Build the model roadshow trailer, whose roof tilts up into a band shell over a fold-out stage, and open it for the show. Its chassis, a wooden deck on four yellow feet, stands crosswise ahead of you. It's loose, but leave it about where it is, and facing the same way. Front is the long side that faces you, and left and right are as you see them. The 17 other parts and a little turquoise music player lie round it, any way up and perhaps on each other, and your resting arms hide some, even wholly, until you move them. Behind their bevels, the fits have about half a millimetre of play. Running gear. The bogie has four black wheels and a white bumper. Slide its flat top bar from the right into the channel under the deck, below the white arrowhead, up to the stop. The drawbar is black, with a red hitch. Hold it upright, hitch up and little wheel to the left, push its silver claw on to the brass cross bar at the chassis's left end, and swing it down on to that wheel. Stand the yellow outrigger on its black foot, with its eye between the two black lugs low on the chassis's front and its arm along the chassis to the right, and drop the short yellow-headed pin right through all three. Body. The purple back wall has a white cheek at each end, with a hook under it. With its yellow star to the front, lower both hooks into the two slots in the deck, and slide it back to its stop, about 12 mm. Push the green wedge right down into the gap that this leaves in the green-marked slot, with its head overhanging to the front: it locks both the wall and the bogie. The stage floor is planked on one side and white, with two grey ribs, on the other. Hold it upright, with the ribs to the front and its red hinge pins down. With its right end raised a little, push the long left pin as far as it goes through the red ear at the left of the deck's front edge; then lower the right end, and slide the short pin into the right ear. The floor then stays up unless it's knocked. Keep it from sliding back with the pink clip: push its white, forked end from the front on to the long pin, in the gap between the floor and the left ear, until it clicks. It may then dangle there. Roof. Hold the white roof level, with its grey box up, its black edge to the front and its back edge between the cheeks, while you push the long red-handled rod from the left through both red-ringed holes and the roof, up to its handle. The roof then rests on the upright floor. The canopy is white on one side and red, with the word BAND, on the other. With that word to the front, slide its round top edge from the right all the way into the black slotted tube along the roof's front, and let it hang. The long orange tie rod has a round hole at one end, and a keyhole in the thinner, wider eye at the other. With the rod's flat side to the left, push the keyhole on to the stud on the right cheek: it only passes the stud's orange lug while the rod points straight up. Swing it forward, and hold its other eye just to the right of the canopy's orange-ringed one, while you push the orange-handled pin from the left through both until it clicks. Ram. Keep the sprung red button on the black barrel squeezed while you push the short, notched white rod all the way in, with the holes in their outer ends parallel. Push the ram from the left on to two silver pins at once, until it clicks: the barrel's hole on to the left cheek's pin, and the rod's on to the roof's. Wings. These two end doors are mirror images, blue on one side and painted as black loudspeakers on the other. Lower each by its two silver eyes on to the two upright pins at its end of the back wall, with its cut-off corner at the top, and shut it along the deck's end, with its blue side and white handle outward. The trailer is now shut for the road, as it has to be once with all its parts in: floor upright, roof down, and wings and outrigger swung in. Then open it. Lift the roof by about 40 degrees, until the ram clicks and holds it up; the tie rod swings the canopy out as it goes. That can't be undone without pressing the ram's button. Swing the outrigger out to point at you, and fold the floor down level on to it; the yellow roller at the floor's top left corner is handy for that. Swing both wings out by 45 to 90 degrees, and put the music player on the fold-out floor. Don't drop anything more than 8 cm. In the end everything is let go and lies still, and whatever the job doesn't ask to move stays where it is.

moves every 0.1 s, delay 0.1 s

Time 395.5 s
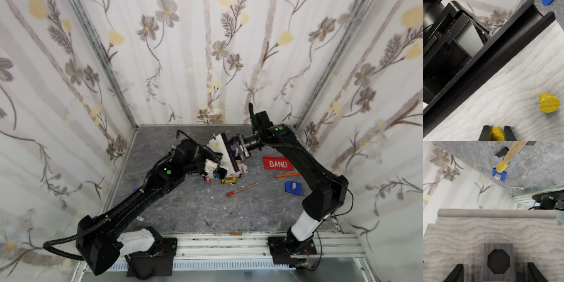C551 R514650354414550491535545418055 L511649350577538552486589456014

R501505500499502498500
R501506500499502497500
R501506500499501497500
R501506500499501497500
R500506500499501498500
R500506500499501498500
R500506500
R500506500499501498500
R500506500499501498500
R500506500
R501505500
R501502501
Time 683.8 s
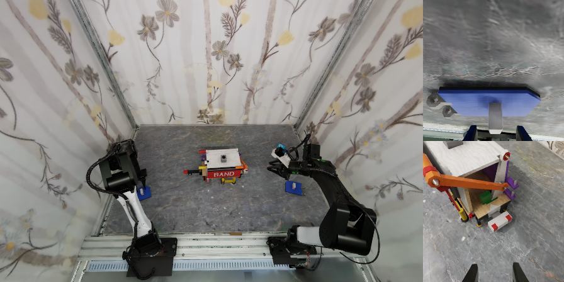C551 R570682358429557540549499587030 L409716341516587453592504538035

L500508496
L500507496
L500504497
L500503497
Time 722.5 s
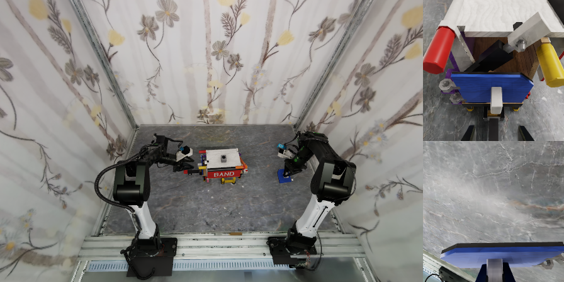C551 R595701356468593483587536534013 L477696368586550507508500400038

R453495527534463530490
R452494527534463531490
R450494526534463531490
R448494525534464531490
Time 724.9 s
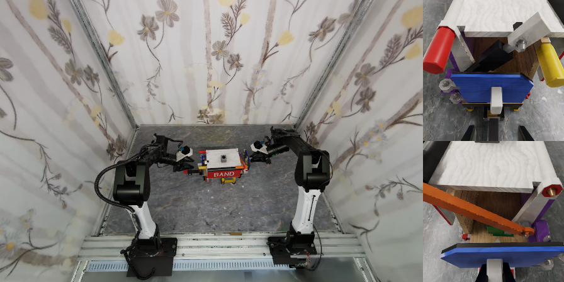C551 R551694374416553488485499599013 L477696368586550507508500400038

R493508502499499505490
R493507502499500505490
R493508502499500505490
R493508502499500505490
R493508502499500505490
R493507502499500505490
R493508502499500505490
R493508501499499504490
R494509500498499504490
R494509500498499504490
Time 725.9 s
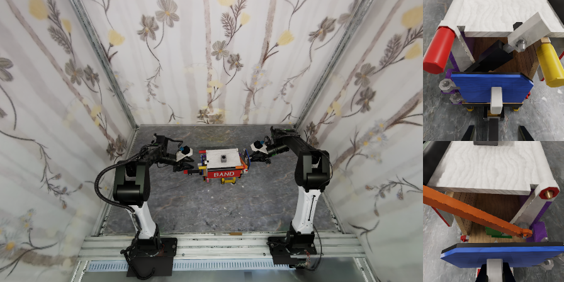C551 R550693374415552488485498599013 L477696368586550507508500400038

R494509500498500504490
R494508500498499503490
R495508500498499503490
R495508500498499503490
R495508500498499503490
R493508500498500502490
R492508499498500501490
R492509499
R493508499
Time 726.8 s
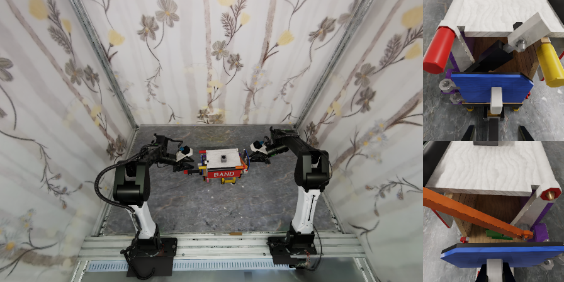C551 R549694374415552488485499599013 L477696368586550507508500400038

R495506500
R496505501
R496505500
R496505500
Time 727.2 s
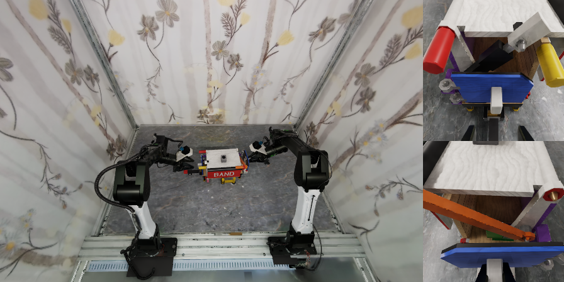C551 R549694374415552488485499599013 L477696368586550507508500400038

R496505500
R496505500
R496505500
R497504500
R498503500
R499502501
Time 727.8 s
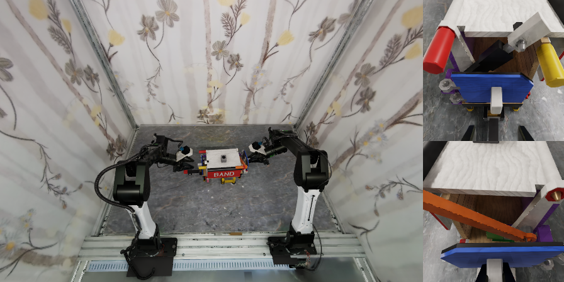C551 R548695374415552488485499599013 L477696368586550507508500400038

R499502500
R499502500
R499502500
R499502500
R499502500
R499502500
R499502500
R499502500
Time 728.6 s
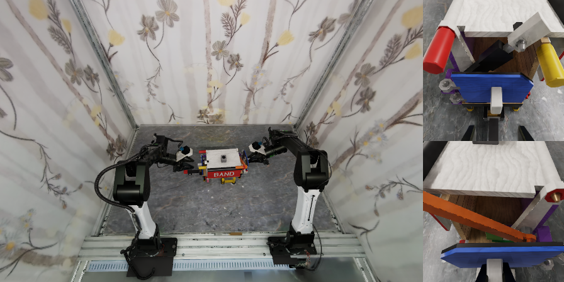C551 R548695374415551488485499599013 L477696368587550507508500400038

R500503500
R500503500
R500502500
R500502500
hold
R500502500
R499502500
R498502500
R497502500
R495502499
R497501499
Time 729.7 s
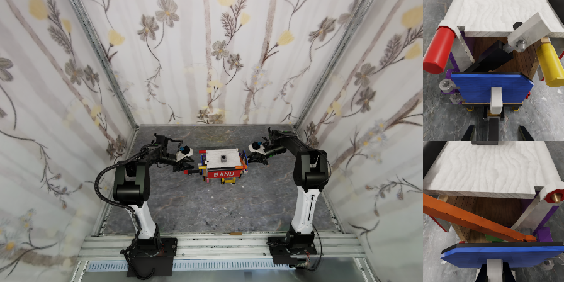C551 R547695374415551488485500599013 L477696368587550507508500400038

R498500500
hold
hold
hold
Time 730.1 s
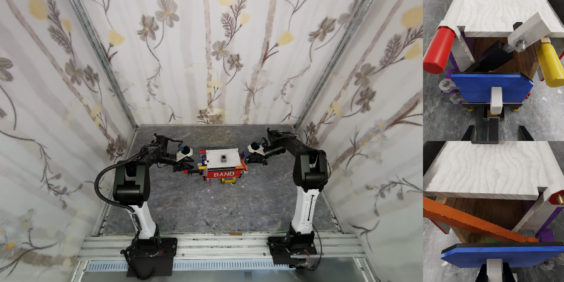C551 R547696374415551487485500599013 L477696368587550507508500400038

hold
R499498501
R498498501
R497498501
R498498501
R499498501
R500498501
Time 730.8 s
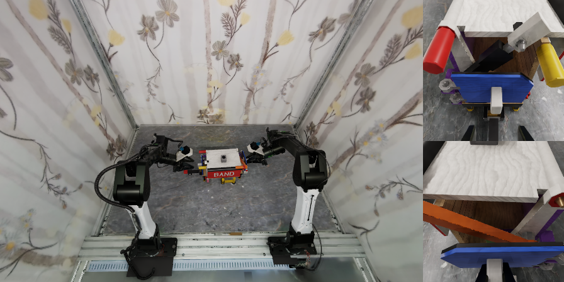C551 R546696374415551487485501599013 L477696368587550507508500400038

R500498501
R500498501
R500498501
R500498501
R500498501
hold
R500498501
R500498501
hold
R500498501
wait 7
R499500500
R498500499
R498500499
R497500499
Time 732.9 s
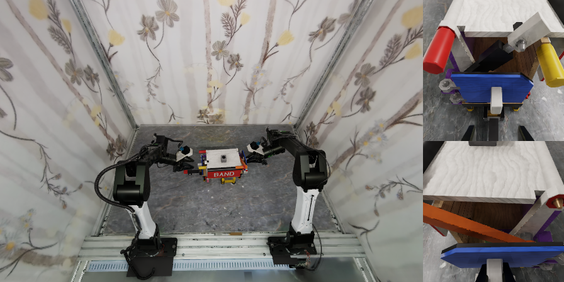C551 R546696374415551487485500599013 L477696368587550507508500400038

R498500499
R498500499
hold
hold
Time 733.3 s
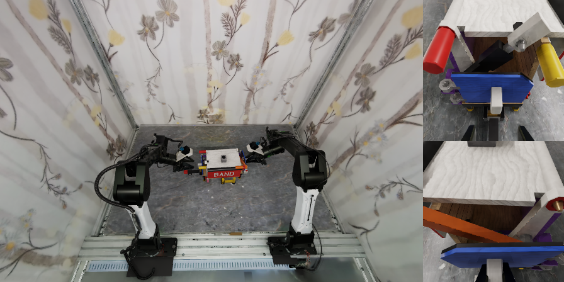C551 R545696374415551487485500599013 L477696368587550507508500400038

hold
hold
hold
hold
R500499498
R500500498
R500499498
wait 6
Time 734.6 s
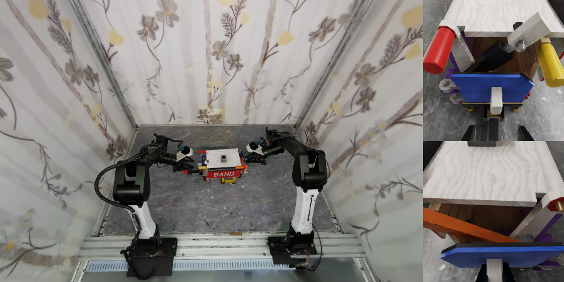C551 R545696374415551487485500599013 L477696368587550507508500400038

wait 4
R500501500
hold
R500502500
R500503500
R500504500
R500505501
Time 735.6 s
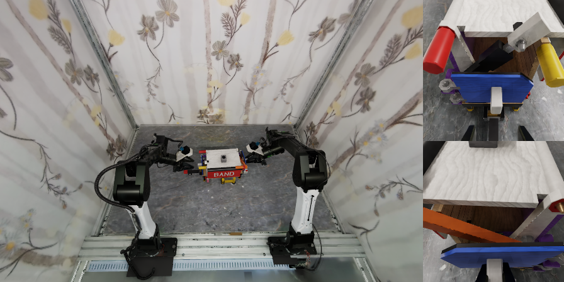C551 R545696374415551487485500599013 L477696368587550507508500400038

R500505501
R500505501
R500506501
R500507501
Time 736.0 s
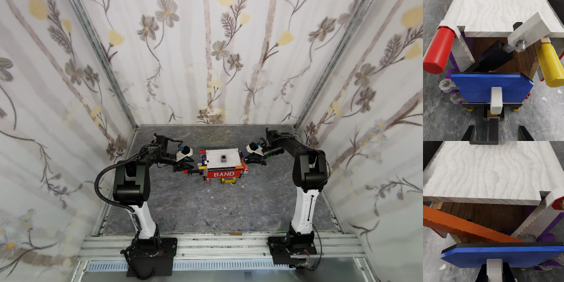C551 R545697374415551487485500599013 L477696368587550507508500400038

R499508501
R499509501500501500490
R499510502
R499510501499502499490
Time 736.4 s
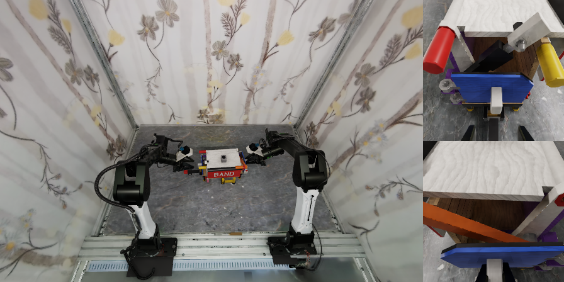C551 R545698374415551488486499599013 L477696368587550507508500400038

R499508501
R499507501
R500504501
R500502501
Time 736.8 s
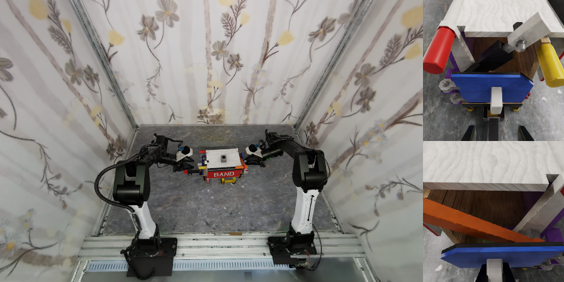C551 R545700374415551489487501599013 L477696368587550507508500400038

R500502501
R500502501
R500502501
R500502501
R500502501
R500502501
R500502501
R500502501
R500502500
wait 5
R500501500501501500490
hold
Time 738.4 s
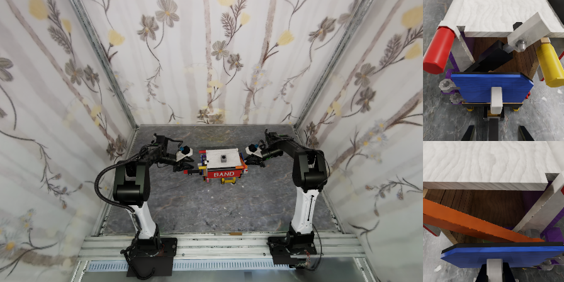C551 R545700374415551489488500599013 L477696368587550507508500400038

R499501500500503500490
R498501500499505500490
R498501500499505500490
R498500501499505500490
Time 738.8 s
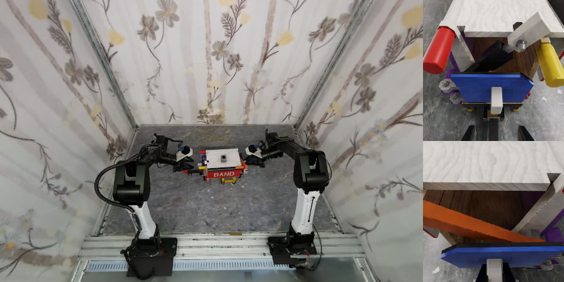C551 R544700374414551492490499600013 L477696368587550507508500400038

R499500501499503500490
hold
hold
hold
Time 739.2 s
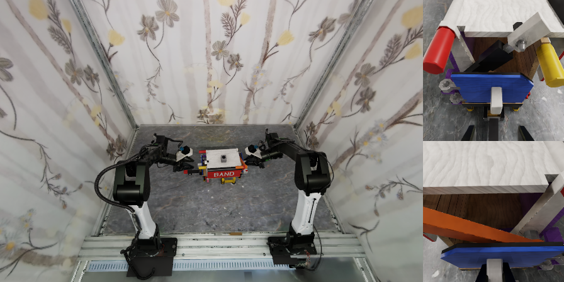C551 R544700374414551494493500600013 L477696368587550507508500400038

R500501500499500500526
R500501500499500500526
R503499500499500500521
R507498501
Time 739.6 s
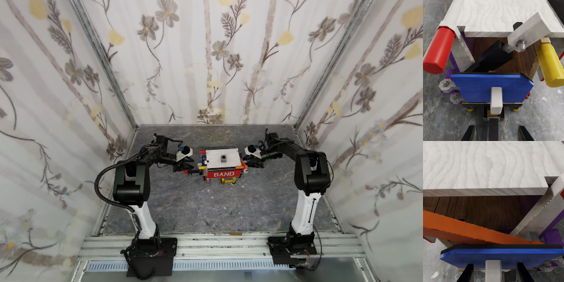C551 R544700374414551494493499600038 L477696368587550507508500400038

R515493502500501500500
R521489502
R525485504
R527484503
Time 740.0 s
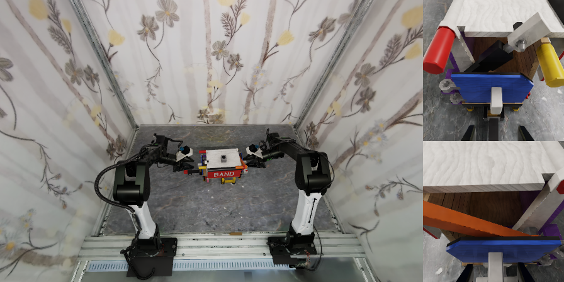C551 R547698374414551495494500600038 L477696368587550507508500400038

R518489500
R511496497
R506500497
R505501498
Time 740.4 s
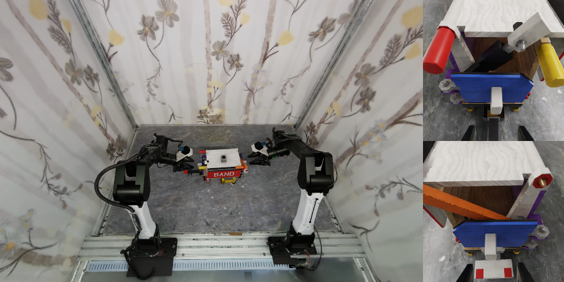C551 R551695374414551495494499600038 L477696368587550507508500400038

R504501500
R504501501
R504501501
R504501501
R504501501
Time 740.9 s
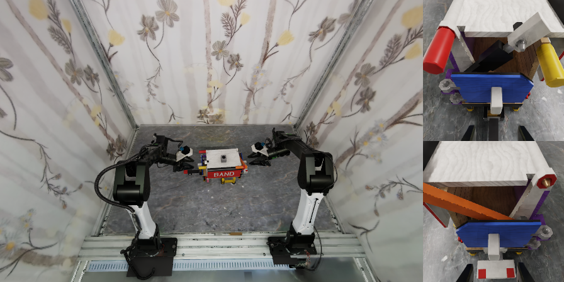C551 R551695374414551495494499600038 L477696368587550507508500400038

R504502501
R504502501
R504503501
R503503501
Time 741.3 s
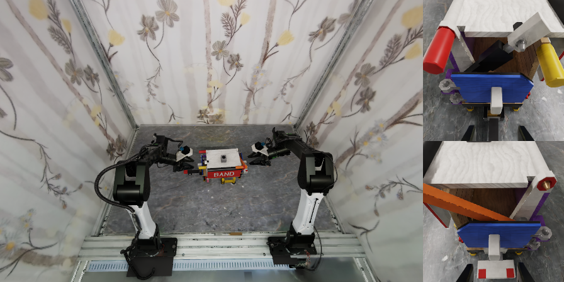C551 R551694374414551495493499600038 L477696368587550507508500400038

R503504501
R503504501
R503504501
R503504501
R503504501
R503504501
R503504501
R502504501
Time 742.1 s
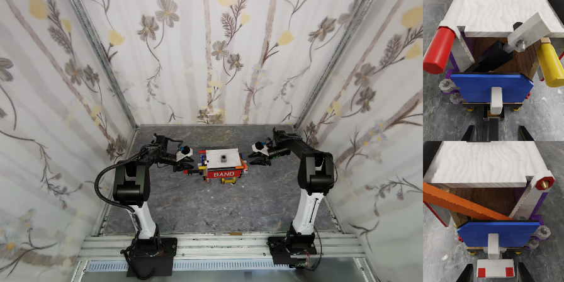C551 R551695374414551495493499600038 L477696368587550507508500400038

R501502500
hold
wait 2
L492481501
L485462501
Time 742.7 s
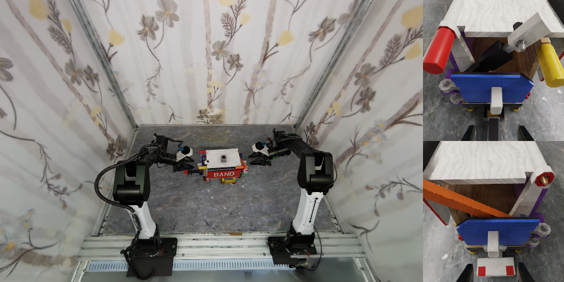C551 R552695374414551495493499600038 L477695368586550506508499400038

L500442502501500499507
L519432500501501498507
L544437494499502498507
L559444493497501497500
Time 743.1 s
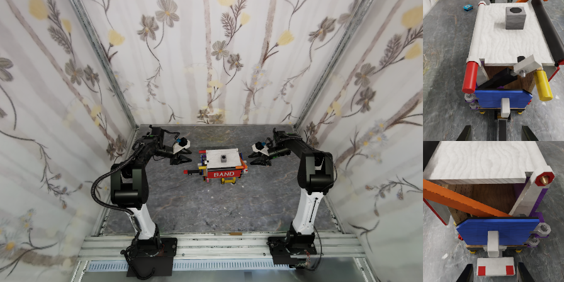C551 R552695374414551495493499600038 L477680371586550509508504400044

L567467492495499498506
L568485495496497498500
L556504499498495500500
L544518502499494500500
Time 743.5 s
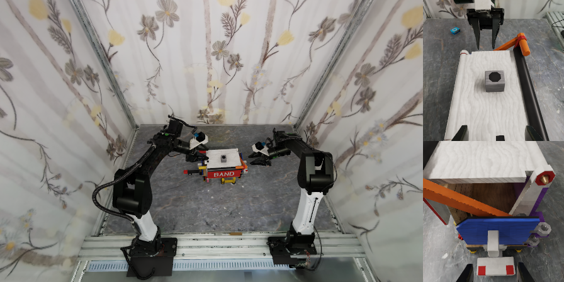C551 R552695374414551494493500600038 L502670364588547501502499400050

L527516509501493500500
L518508513504494500500
L510499515505495500500
L507499511504496500500
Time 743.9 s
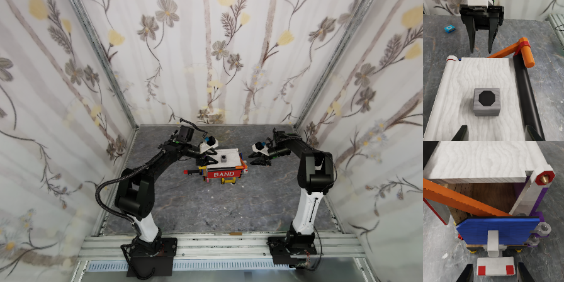C551 R552695374414551494493500600038 L508674365588547504506497400050

L504501508503497501500
L504502507503498501500
L503503505502498501500
L503503505
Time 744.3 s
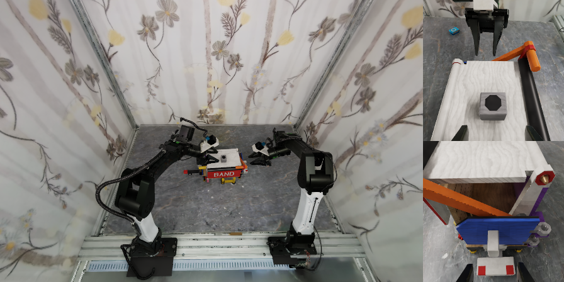C551 R552695374414551494493500600038 L508674366588547505507498400050

L503503504
L503503504
L503503504
L503503504
L503504504
L503503504
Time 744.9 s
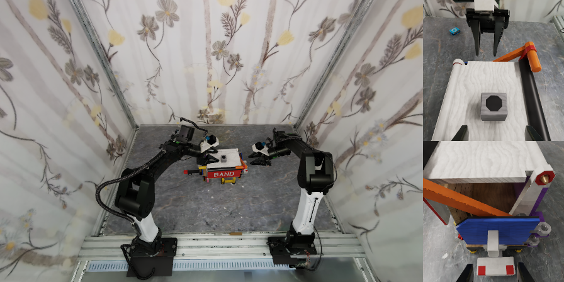C551 R552695374414551494493500600038 L508674366588547506507498400050

L503503503
L502503503
L502503503
L502503502
L502503502
L502503502
L502504502
L502503502
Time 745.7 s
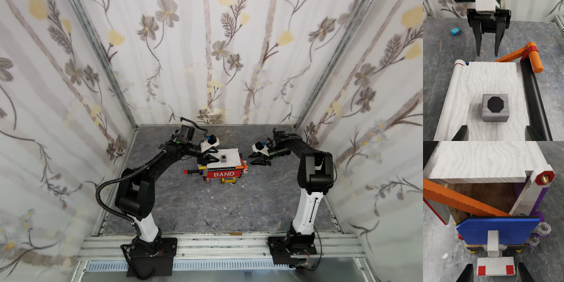C551 R552695374414551494493500600038 L509674366588547506508499400050

L501503502
L501502502
L501502502
L501502502
L501502502
L501502502
L501502501
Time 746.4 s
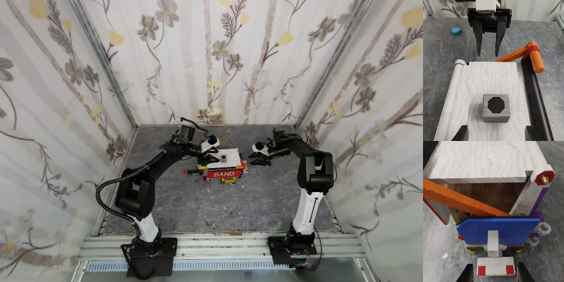C551 R552695374414551494493500600038 L509674366588548507508499400050

L501502501
L500502501
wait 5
L506504501501500500500
L510507501
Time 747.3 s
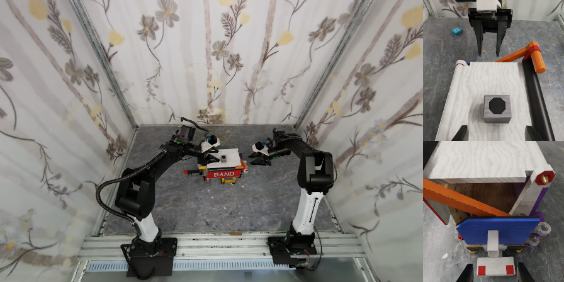C551 R552695374414551494493500600038 L509674367588548507508500400050

L512508501
L512509502
L509508503
L509507503
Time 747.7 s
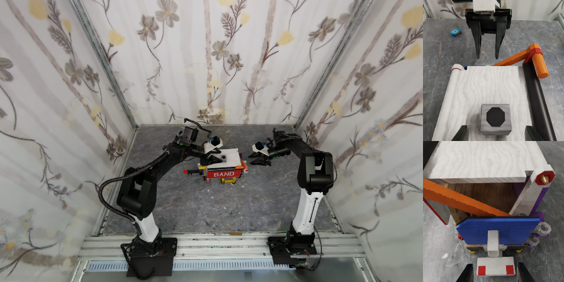C551 R552695374414551494493500600038 L513676366588548507508501400050

L508507502
L507506502
L506506501
L505506502
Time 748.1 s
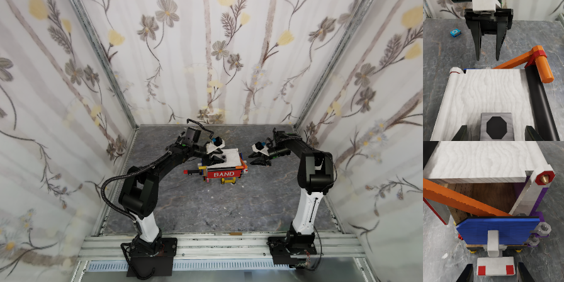C551 R552695374414551494493500600038 L515677367588548508508501400050

L504505501
L502505501
L501504501
L501504501
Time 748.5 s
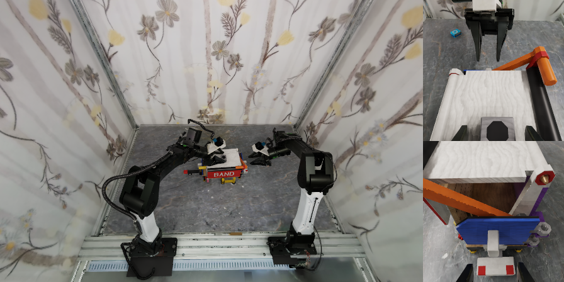C551 R552695374414551494493500600038 L516677367588547508508501400050

L501504500
L501504500
L501504500
L501504500
L501504500
L500504500
L500503500
hold
